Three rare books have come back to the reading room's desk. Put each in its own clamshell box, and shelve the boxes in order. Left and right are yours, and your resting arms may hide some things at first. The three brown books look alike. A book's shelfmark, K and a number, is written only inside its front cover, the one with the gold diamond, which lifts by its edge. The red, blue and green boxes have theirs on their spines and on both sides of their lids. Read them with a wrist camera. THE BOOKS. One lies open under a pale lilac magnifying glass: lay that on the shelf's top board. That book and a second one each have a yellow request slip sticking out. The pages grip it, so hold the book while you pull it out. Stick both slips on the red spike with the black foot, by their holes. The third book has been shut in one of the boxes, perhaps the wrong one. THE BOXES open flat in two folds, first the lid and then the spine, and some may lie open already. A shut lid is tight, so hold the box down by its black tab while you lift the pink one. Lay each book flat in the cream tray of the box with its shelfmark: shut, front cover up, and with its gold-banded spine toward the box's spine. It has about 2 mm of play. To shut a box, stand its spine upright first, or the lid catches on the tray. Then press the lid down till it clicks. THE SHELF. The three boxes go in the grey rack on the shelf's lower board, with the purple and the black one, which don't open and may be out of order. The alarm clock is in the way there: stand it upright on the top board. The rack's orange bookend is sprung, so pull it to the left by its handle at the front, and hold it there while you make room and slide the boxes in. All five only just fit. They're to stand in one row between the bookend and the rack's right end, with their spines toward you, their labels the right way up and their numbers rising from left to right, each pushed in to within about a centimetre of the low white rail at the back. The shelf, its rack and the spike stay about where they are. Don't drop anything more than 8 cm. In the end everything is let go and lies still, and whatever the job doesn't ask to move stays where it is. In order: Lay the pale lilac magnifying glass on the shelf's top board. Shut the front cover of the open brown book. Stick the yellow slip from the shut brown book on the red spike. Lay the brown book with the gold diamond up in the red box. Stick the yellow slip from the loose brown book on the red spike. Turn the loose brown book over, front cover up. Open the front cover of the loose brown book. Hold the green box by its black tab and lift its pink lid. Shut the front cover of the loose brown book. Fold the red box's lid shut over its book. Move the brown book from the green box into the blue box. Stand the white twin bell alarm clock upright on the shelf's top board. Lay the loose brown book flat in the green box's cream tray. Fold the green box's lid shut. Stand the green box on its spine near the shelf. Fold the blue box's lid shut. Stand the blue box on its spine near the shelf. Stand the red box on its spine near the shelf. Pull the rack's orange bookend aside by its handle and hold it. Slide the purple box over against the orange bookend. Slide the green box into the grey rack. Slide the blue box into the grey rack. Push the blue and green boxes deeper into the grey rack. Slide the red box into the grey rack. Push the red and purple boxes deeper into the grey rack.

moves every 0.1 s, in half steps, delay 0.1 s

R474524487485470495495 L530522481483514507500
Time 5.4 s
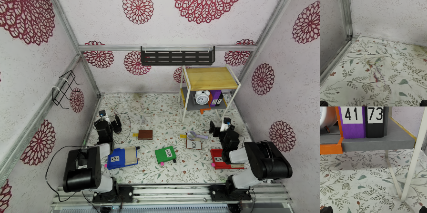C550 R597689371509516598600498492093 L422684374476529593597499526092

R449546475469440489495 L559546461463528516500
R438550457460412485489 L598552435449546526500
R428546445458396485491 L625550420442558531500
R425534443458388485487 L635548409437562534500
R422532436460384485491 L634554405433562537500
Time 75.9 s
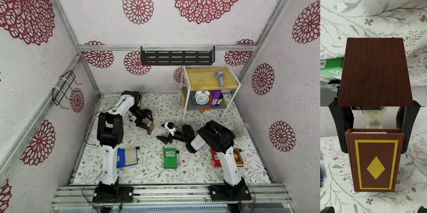C550 R503703363408513538538499592089 L486690368559577475539500592066

hold
R482504509498502500500
R467510517
R449510524
R442518529
R447536527492504497500
R451546526489504496500
R459544524490504496500
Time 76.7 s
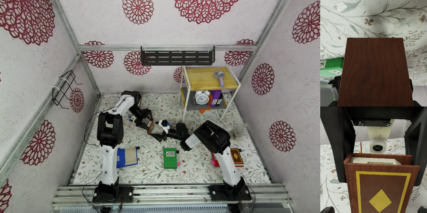C550 R493700366407509537537497593089 L486690368559577475539500592066

R466538521490504496500
R481534515492504497500
R490532510494502497500
R498534510495502495500
R498534510493504495500
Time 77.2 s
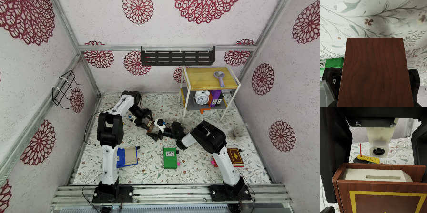C550 R487701368407509537537498593089 L486690368559577475539500592066

R498532510494504497500
R498530510494502497500
R499526508496502497465
R501516504496502497465
R502504502498502500482
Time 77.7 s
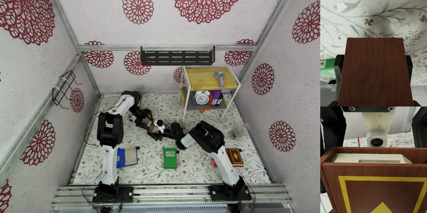C550 R487704368408511538538499593066 L486690368559577474539501592066

R502502502498500500490
R502502502498500500490
R500502502498500500490
R500502500
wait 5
L502500502502500498524
R500502500 L502500502502500498524
L501498496500500500517
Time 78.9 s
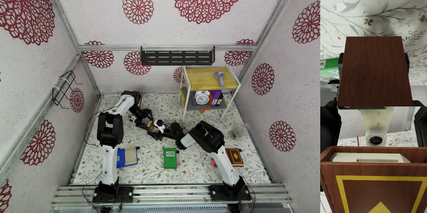C550 R487706368408514537538502592066 L487690368560576475539500592088

R500486500508500503490 L498500489498502502500
R498478500511498506490 L477492492
R496476499511498506490 L459484493495504503500
R515476492508498503490 L442478494501510506500
R535482486502500500490 L428482496504514511500
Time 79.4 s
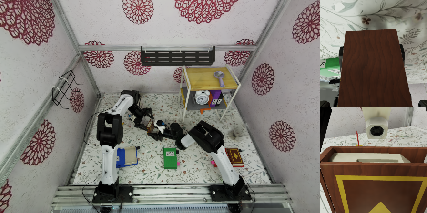C550 R487707368408514537538502592066 L485688369560576476540497592088

R552490480485506491490 L428500484514532525494
R558484479474510485490 L434512473523548534494
R547468486463514481490 L441516464529558542491
R537472486455518478490 L444510460535564544495
R535490484448520473490 L445500456539566545492
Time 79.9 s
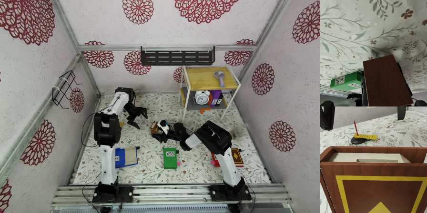C550 R495704365412527539543513589066 L474689367543587475561493579078

R538512478441522468490 L443492464543566544495
R541522476439522465490 L442492472546564542492
R536516478441524464490 L441496476545564544495
R534504479445524466490 L443498478543562544492
R532498477447524467490 L447496479544562542495
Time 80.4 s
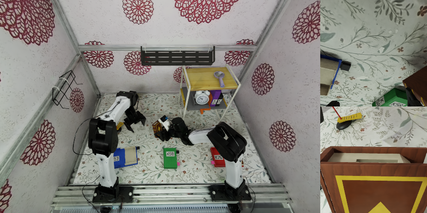C550 R501706364426556537560531574066 L467688359516598485587493548066

R533498471447524465490 L455496478537550535494
R536500468447524463490 L461494477528538529500
R538502466450526461490 L471494491521524520500
R541502464450526459490 L478496500514514515500
R543506465452526457490 L481498505510508512500
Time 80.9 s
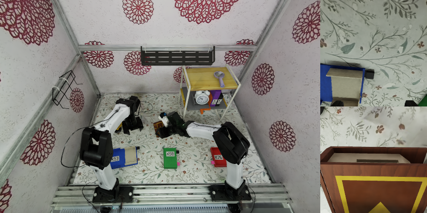C550 R504705362442576529575536556066 L464688354503600496596498528061

R545514463451526455490 L483496503508504512500
R547532461451526453490 L484496501507504509500
R550544456450524451490 L486496500507502509500
R552544454451524451490 L488496500505502507500
R550536454456524450490 L492494501505502505500
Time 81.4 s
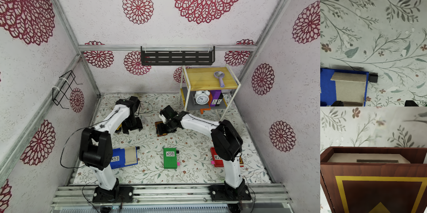C550 R507704361463591516589530535066 L462688354500600498597500525061

R550530454458524450490 L496496501
R550528454458522448490
R553530452458522448490
R557530453458522446490
R548528457463518453490
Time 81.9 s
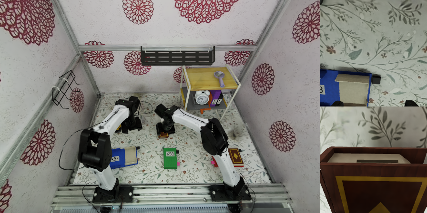C550 R509709360488599499598512516066 L461687354498600501597502525061

R536522466470514460490
R532514465477508470490
R532504465482504477490
R535500463485502481490
R532498469487500484490
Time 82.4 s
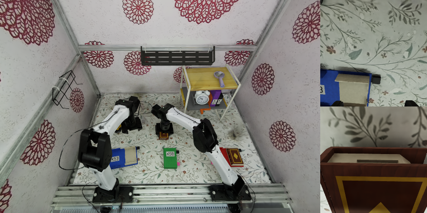C550 R510712360498600491600503509066 L461687354498600501597502525061

R527498472488500486490
R527498472490498486490
R522500475490498488490
R517500481491498490490
R513502486495500493490
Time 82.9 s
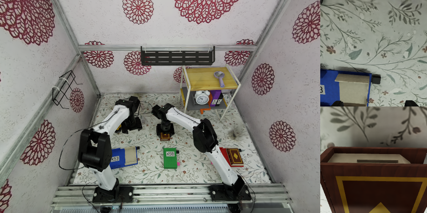C550 R512712358502599488600499509066 L461687354498600501597502525061

R507502493
R503502496
hold
hold
R500510500
R497516504502500502490
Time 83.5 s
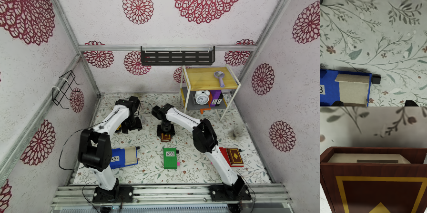C550 R513712356505599487600496509066 L461687354498600501597502525061

R497522506
R495526505
R495524505
R493522507502500502490
R495514505
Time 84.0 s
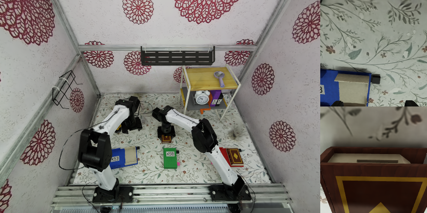C550 R514716356505599486600496509066 L462687354498600501597501525061

R495510503
R495510505
R495512505
R498510502500500500522
R500510498498500500522
R501488496498500500515
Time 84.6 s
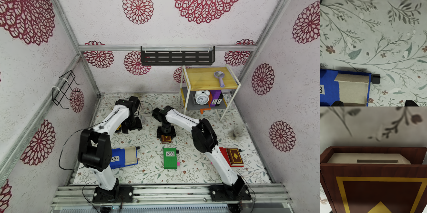C550 R514716356505599486600496509086 L462687354498600501597501525061

R501466496
R490444509505500509493
R478426523513502520493
R479434527524506537488
R482434532534508552492
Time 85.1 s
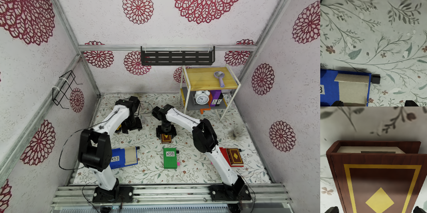C550 R513712356503599488600498509076 L462687354498600501597501525061

R489440529538510561485
R484444544544514566489
R481456552545514569483
R479460549543512568488
R480456547545510569483
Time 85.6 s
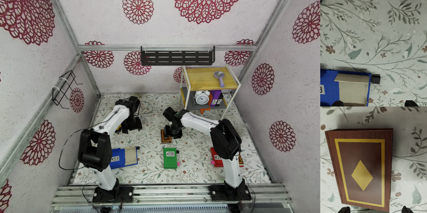C550 R520709354480598503598520503053 L462687354498600501597501525061

R477446551547510571489
R479438551551510571485
R479434553552510574490
R482454548551510568489
R483474542547508561494
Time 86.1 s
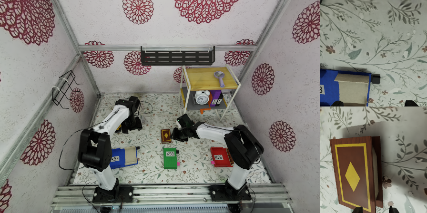C550 R525711354451583525586551500028 L462687354498600501597501525061

R481496531533504542500
R478508525522500526500
R473496528519498519500
R478488523514498515500
R487486516510498512500
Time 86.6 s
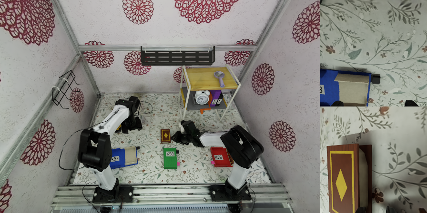C550 R525716356442574533579561502025 L462687354498600501597501525061

R490488512509498510500
R490488510509498510500
R490488510509498510500
R490488509507498507500
R491488507505498507500
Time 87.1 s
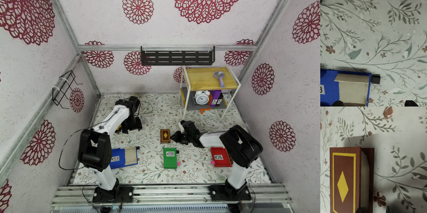C550 R524716356440572535578562504025 L462687354498600501597501525061

R493490505505498505500
R495492503
hold
hold
hold
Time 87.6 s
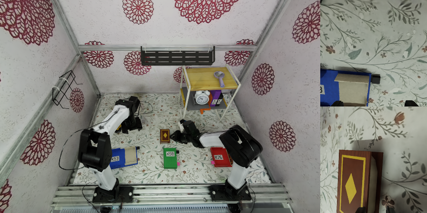C550 R523714357438570536576565506025 L462687354498600501597501525061

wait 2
R496500501498508498500
R489500504498514500500
R483500505498516500500
R475498506500516500500
R473498506502514500500
